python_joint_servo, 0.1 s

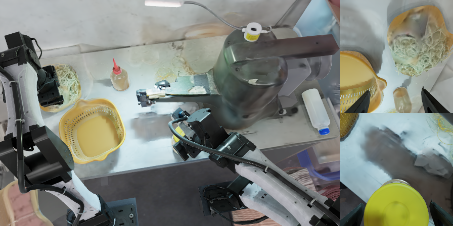R joints 32 54 33 -35 -2 -4, 210 -80 98, 46 33 -82, 59 -80 0, 92. L joints 14 113 107 -73 2 -87, 407 314 155, 19 2 -98, 96 19 19, 70. Camera -18 17 874, 38 -7 -92, -16 -99 1
right.servo_j([0.558, 0.947, 0.577, -0.604, -0.038, -0.062])
right.gripper.move(0.092)
left.servo_j([0.243, 1.971, 1.859, -1.275, 0.040, -1.520])
left.gripper.move(0.070)

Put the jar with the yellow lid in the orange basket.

right.servo_j([0.559, 0.939, 0.578, -0.605, -0.040, -0.060])
left.servo_j([0.242, 1.971, 1.863, -1.279, 0.044, -1.521])
left.gripper.move(0.069)
